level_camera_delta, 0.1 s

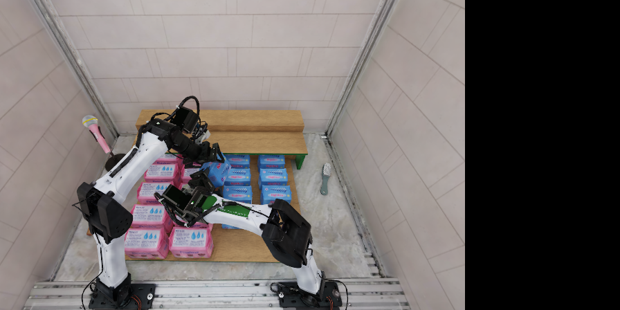R -74 648 442, 32 22 92, 48 80 -35, 71. L -80 627 483, 56 82 13, -83 53 17, 92. Camera 860, -1 77 64, 100 1 0

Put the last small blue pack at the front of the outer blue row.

R500500500500500500459 L508507507502497500501
